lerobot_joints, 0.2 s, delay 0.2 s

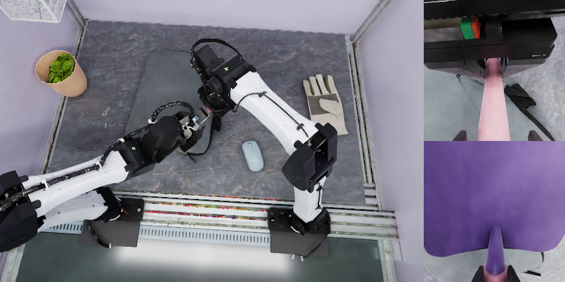R joints 43 117 111 -71 0 86, 324 0 148, 16 15 -98, -67 -71 -22, 18. L joints -50 71 36 3 -14 13, 270 47 148, 71 -47 -53, -67 -68 -30, 52. Camera -15 -12 846, 31 1 -95, 6 -100 1
{"right_j1.pos": 43.2, "right_j2.pos": 117.0, "right_j3.pos": 110.7, "right_j4.pos": -70.7, "right_j5.pos": 0.4, "right_j6.pos": 86.0, "right_grip.pos": 20, "left_j1.pos": -49.6, "left_j2.pos": 70.6, "left_j3.pos": 35.8, "left_j4.pos": 2.7, "left_j5.pos": -14.3, "left_j6.pos": 12.8, "left_grip.pos": 56}

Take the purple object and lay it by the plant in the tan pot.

{"right_j1.pos": 43.2, "right_j2.pos": 117.0, "right_j3.pos": 110.7, "right_j4.pos": -70.7, "right_j5.pos": 0.4, "right_j6.pos": 86.0, "right_grip.pos": 0, "left_j1.pos": -49.6, "left_j2.pos": 70.7, "left_j3.pos": 35.4, "left_j4.pos": 2.7, "left_j5.pos": -14.3, "left_j6.pos": 12.8, "left_grip.pos": 56}
